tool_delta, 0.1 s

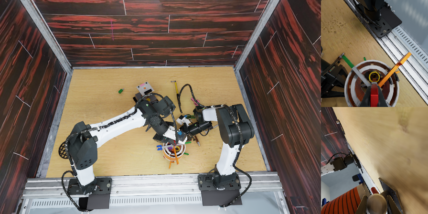R 94 895 327, -85 44 -31, 49 86 -13, 26. L 72 766 258, 56 74 -38, -56 0 -83, 8. Camera 936, 1 86 50, 100 -1 0

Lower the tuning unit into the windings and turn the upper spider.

R500500500500500500474 L504498500500504502492
